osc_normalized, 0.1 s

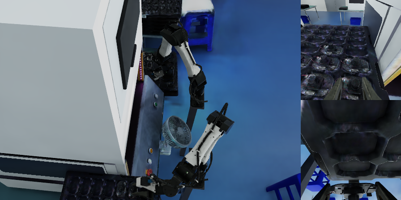R 163 -427 -151, -26 0 -97, 6 -100 -2, 69. L 278 426 238, 95 8 -29, 9 -100 2, 33. Camera 186 736 1431, 5 -53 -85, -100 -10 0

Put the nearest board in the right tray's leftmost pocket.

[-0.001, 0.003, -0.030, 0.000, 0.000, 0.000, -0.32, 0.015, 0.004, -0.016, 0.000, 0.011, -0.010, 0.30]
